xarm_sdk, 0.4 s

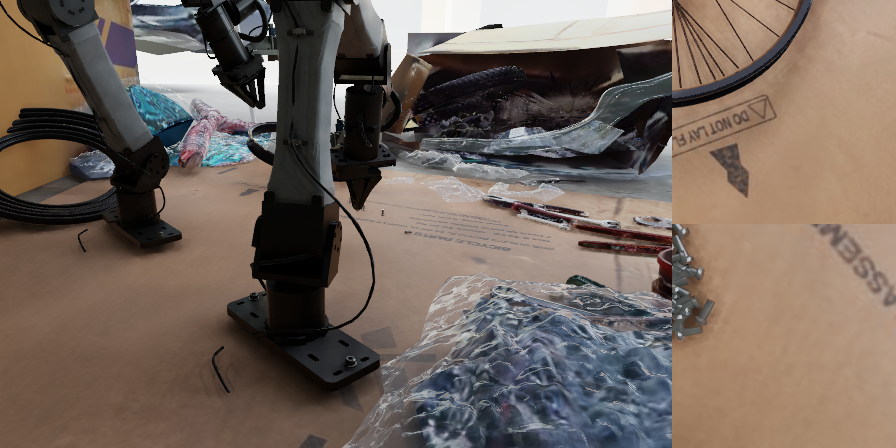R 282 -19 60, 10 17 -98, 93 -36 3, 4. L 276 275 201, 48 0 -88, -1 -100 0, 25. Camera -290 -638 321, 61 72 -34, 76 -65 0
right.set_servo_cartesian([282.0, -19.2, 59.9, 178.1, -11.2, 69.3])
right.set_gripper_position(40)
left.set_servo_cartesian([275.5, 275.1, 201.1, -179.8, -28.5, -0.4])
left.set_gripper_position(234)

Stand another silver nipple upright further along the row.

right.set_servo_cartesian([304.1, -17.5, 73.0, 180.6, -26.9, 52.5])
right.set_gripper_position(21)
left.set_servo_cartesian([275.7, 275.2, 201.2, -179.7, -28.6, -0.4])
left.set_gripper_position(242)
